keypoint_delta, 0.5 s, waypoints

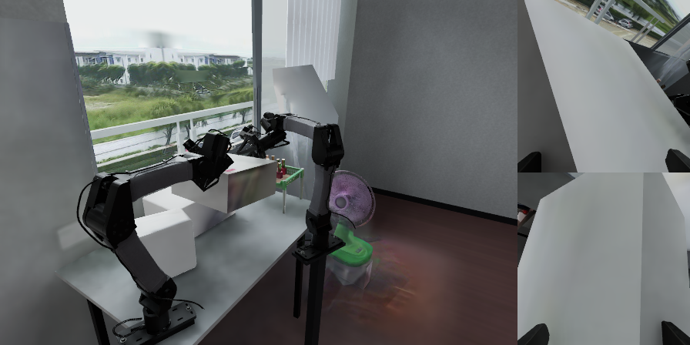R -67 381 1154, -85 45 -27, 18 73 66, 82. L -164 360 969, -16 33 93, 73 -59 34, 92. Camera 705, 0 36 93, 100 0 0

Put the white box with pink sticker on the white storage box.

R428486528504474488483483496 L441498557535486490541493525
